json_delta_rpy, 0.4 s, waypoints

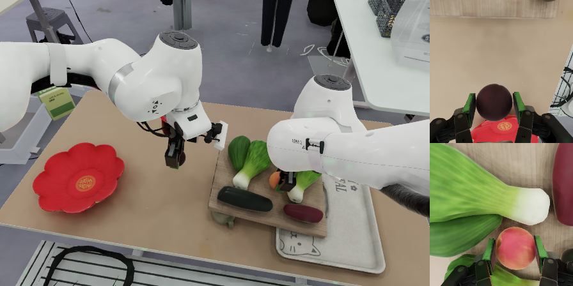R 460 -181 82, 0 11 -99, -100 1 1, 49. L 444 101 153, 0 11 -99, -100 0 0, 51. Camera -1 -71 744, 65 10 -75, 16 -99 0

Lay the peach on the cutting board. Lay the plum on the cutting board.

{"right": {"position": {"x": 0.1, "y": 0.9, "z": -2.6}, "rotation": {"roll": 0.2, "pitch": -0.1, "yaw": 0.2}, "grip": 0.19}, "left": {"position": {"x": 0.0, "y": 0.3, "z": 0.2}, "rotation": {"roll": 0.1, "pitch": -0.1, "yaw": 0.0}, "grip": 0.13}}
